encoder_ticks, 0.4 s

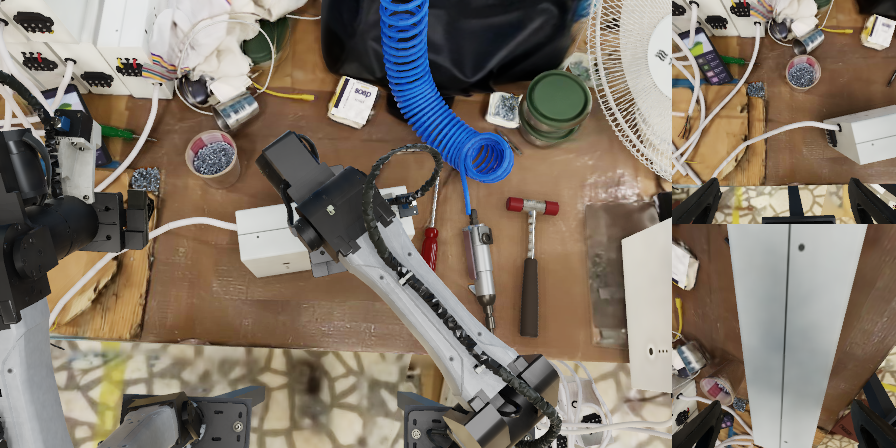R joints 42 105 104 -78 6 117, 295 10 207, 21 5 -98, -95 -23 -22, 93. L joints 12 78 99 -84 7 11, 279 269 321, 47 -2 -89, -2 -100 1, 93. Camera 107 -10 953, 24 1 -97, 4 -100 0
2520,3242,3230,1160,2116,3382,93,2185,2937,3179,1088,2126,2178,93

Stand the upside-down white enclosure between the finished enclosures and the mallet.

2502,3230,3174,1204,2116,3382,93,2185,2937,3179,1088,2126,2178,93
